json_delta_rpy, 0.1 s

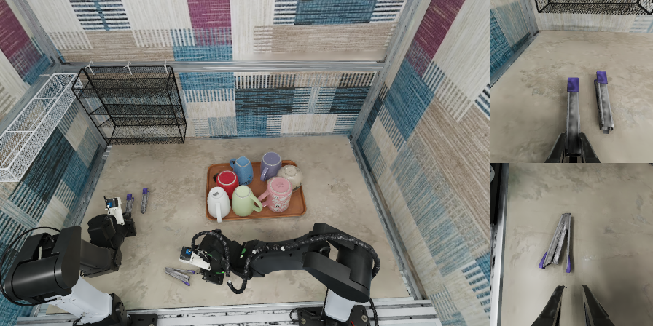R 149 83 48, 13 66 -74, 98 -17 2, 22. L 347 366 39, 88 10 -47, 11 -99 0, 16. Camera -123 -58 883, 64 -1 -77, -3 -100 -2

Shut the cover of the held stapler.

{"right": {"grip": 0.23}, "left": {"position": {"x": 1.8, "y": 1.5, "z": -4.3}, "rotation": {"roll": -0.1, "pitch": -0.1, "yaw": 0.5}, "grip": 0.00}}
